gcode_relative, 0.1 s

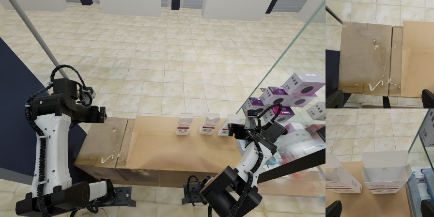R 271 -432 205, 81 -8 -58, -13 -99 -3, 94. L 281 279 305, 47 -2 -88, -3 -100 1, 94. Camera -73 -13 803, 62 -3 -78, -3 -100 1

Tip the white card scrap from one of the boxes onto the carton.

T1 G91 G1 X-3.0 Y0.6 Z-11.0 A0.0 B-1.4 C-0.3 S94.0
